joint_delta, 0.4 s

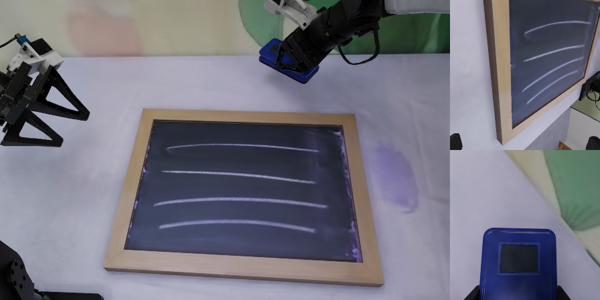R joints 22 118 88 -27 -17 -26, 461 -71 79, 38 46 -80, 79 -61 2, 54. L joints 19 93 67 -84 41 28, 238 273 136, -2 -71 -71, -3 -71 71, 93. Camera -72 14 534, 57 5 -82, 4 -100 -3

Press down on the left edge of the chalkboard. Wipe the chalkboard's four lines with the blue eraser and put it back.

R497522473549497499459 L500500498503499500501
